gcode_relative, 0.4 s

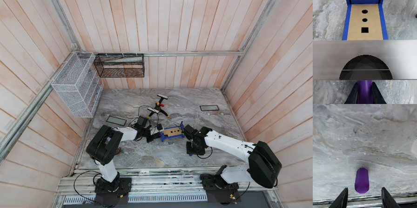R 159 -173 48, 0 -2 -100, -12 -99 2, 49. L 288 39 29, 13 -75 -65, -99 -17 0, 20. Camera -117 59 880, 63 -1 -78, -2 -100 0

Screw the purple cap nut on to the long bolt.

T1 G91 G1 X-1.3 Y-0.6 Z-11.5 A0.0 B0.0 C0.0 S49.3
T2 G91 G1 X0.0 Y0.0 Z0.0 A0.0 B0.0 C0.0 S6.4
